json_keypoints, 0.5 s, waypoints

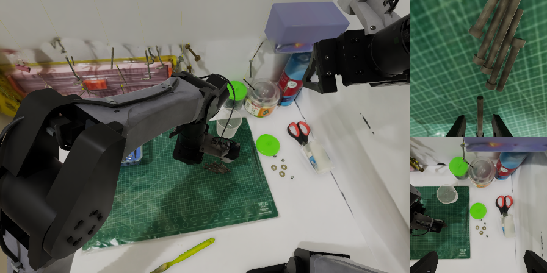R 280 -280 310, 48 -2 -88, 0 -100 2, 92. L 311 -52 17, 0 1 -100, -94 35 0, 29. Camera 50 -14 558, 50 -14 -85, -16 -98 6
{"right": {"points": [221.8, -277.6, 415.0, 279.7, -223.6, 308.9, 279.5, -335.5, 310.8]}, "left": {"points": [310.8, -53.2, 136.8, 287.8, -43.5, 16.8, 334.1, -60.7, 16.7]}}

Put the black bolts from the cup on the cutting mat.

{"right": {"points": [221.7, -277.6, 415.1, 279.7, -223.6, 309.0, 279.4, -335.6, 311.0]}, "left": {"points": [312.1, -53.9, 151.1, 303.0, -49.3, 31.1, 321.7, -56.3, 31.1]}}
